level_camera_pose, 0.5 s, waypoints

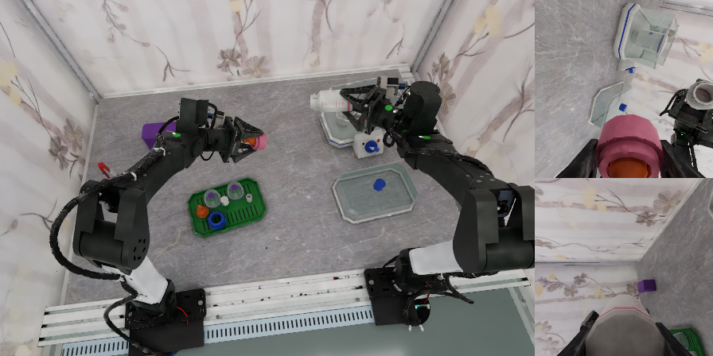R 179 612 537, -78 16 61, 17 98 -5, 52. L -46 690 475, 85 45 28, 34 -87 36, 50. Camera 872, -2 89 47, 100 2 0
R545653384422516561517598495052 L488672369585545528534413536050

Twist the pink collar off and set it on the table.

R562656393459559570576565490041 L478684372544587523587453511038
